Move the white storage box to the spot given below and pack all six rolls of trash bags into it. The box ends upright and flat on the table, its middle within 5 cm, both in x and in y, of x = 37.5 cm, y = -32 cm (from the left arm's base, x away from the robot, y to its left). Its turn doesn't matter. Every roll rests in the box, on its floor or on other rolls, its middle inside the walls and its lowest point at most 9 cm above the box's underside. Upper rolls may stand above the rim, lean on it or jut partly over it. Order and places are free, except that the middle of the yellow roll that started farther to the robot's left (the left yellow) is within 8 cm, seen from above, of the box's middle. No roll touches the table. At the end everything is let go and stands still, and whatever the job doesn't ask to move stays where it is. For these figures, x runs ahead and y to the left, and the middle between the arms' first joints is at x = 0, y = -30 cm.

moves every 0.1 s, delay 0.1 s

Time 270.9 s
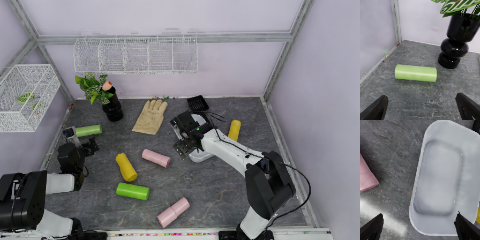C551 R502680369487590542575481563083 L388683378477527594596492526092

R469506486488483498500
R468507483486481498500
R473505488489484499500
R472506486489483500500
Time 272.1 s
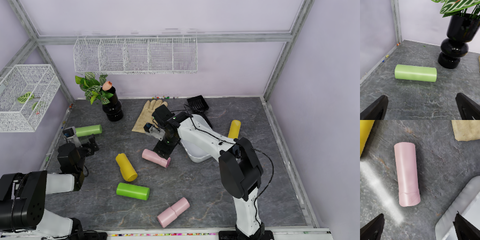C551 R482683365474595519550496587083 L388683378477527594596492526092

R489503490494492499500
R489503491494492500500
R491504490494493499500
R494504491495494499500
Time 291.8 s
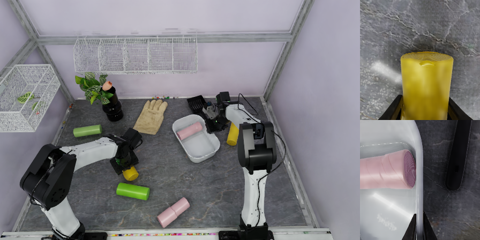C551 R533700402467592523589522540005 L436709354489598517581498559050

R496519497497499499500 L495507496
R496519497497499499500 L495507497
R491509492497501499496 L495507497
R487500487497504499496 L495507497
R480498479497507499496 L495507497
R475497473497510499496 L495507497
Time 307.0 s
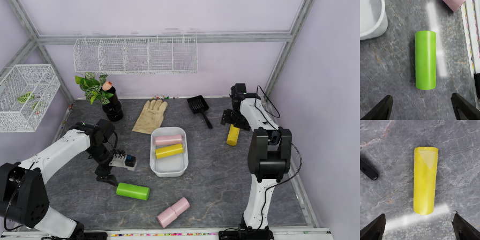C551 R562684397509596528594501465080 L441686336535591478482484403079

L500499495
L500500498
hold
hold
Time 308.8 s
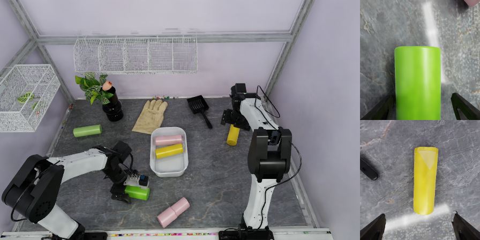C551 R562684397509596528594501465080 L451709328536590476482481403079

L506512503502499500460
L503510500500499501460
L502509501500500501460
L501509501500500501460
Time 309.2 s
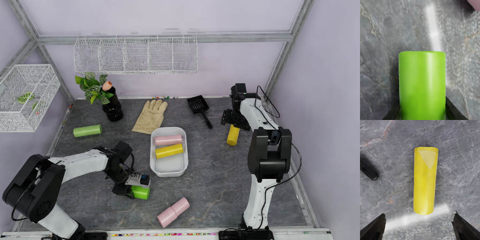C551 R562684397509596528594501465080 L452710328537590477483482403044

L501509501500500501460
L501509501500500501460
L501494501
L500480501
L499459501
L499440502
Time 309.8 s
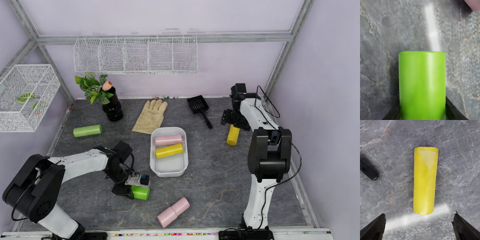C551 R562684397509596528594501465080 L451708328536590475483480404044

L503432508504499500490
L505436507503498501490
L512456512503496503490
L518471516504495504490
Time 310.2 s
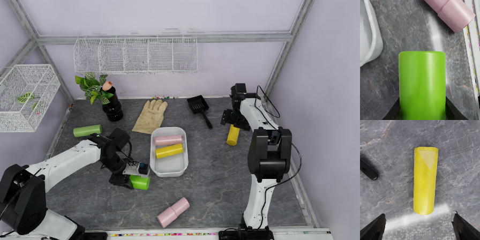C551 R562684397509596528594501465080 L455687333539590481484487402044

L522481520506494503490
L515489518504494503490
L514493520505494502490
L514493522507494501490
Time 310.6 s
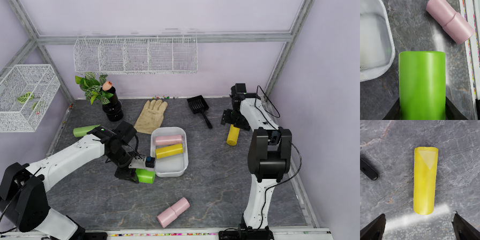C551 R562684397509596528594501465080 L460685336537591484488488402044

L517492523508495501490
L517491523508495500490
L515492522508496500490
L513492520508496499490
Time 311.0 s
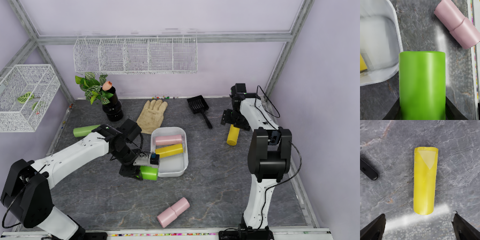C551 R562684397509596528594501465080 L463684339536592487491490401044

L512492519507497499490
L512492519507497499490
L513492520507497499490
L513492518507497499490
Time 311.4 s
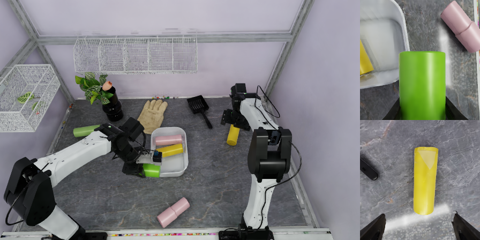C551 R562684397509596528594501465080 L465684341536593490493492401044

L510492515507498499490
L508492514506498499490
L507492513506498499490
L507492513506499499490
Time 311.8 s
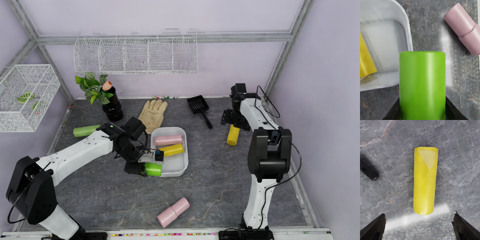C551 R562684397509596528594501465080 L466684342536593491494492400044

L507492512506499499490
L507492512506499499490
L507492512506499499490
L506492512506499498490
L506492512506499498490
L506492512506499498490
L506492512505499499490
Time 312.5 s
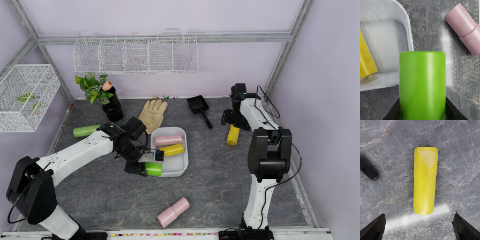C551 R562684397509596528594501465080 L466684342536593491494493400044

L506492511505499499490
L505493510505499499490
L504495508504499499490
L504495508504499499490
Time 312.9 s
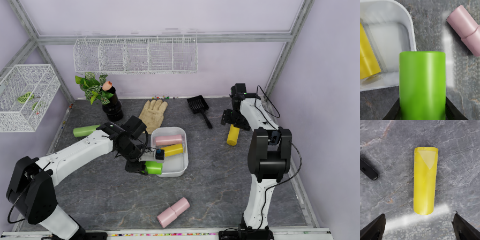C551 R562684397509596528594501465080 L466683343536593493494495400044

L504495507503499499490
L504495507503499499490
L504495507503499499490
L504495507503499499490
L504496507503499499490
L503496507503500499490
L503497505
L502498504
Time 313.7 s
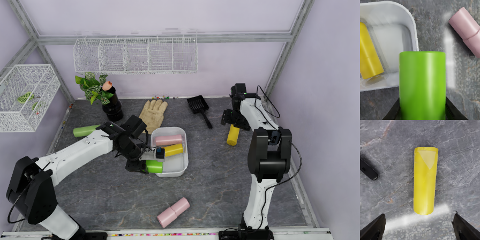C551 R562684397509596528594501465080 L467682344537593494495496400044

L502498504
L502498503
R504514504500501500500 L512498515505498500490
R508527508500503499500 L522498526508496500490
R509530508 L524498527508496500490
R508535507 L526499531509495499490
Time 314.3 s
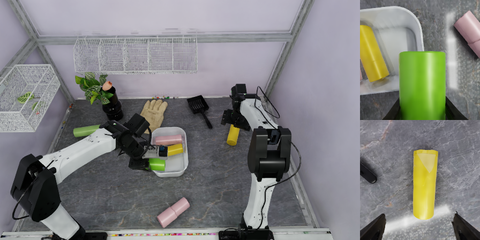C551 R563689399510596527593501464080 L472682348537593498496500400044

R507532508 L527498533510493499490
R507531510 L530498537511493499490
R507531509 L528510535511493498490
R506530508 L524521532510494498490
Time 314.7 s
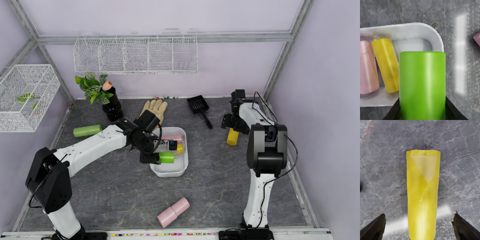C551 R565698401510596527593501462080 L480683357537592507501508400044

R504527508501501500500 L520528528509494499490
R503523507 L513537520507496499490
R503521506 L507543512505497500490
R502519503 L503542508504498499490
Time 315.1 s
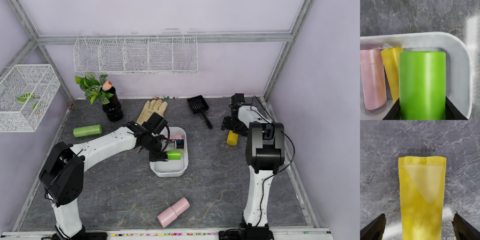C551 R566705404510596527592501461080 L484694362537592513504512401044

R502517502 L503539509504498499490
R501516501 L503538510504499499490
R501513500500499500460 L502530512504499499490
R501510499499499500460 L501523514503499499490
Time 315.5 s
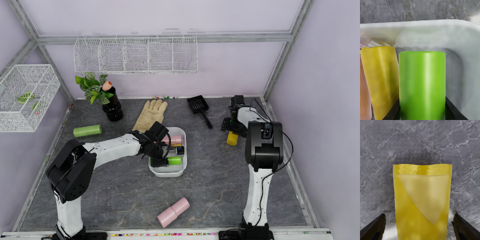C551 R566708405510595528592502461061 L485706363537592514505513401044

R500508498499499500460 L500512512503499499514
R500507498499499500460 L501506509503500499514
R500507498499499499460 L499503508503500499513
R500507498499499499460 L498503507
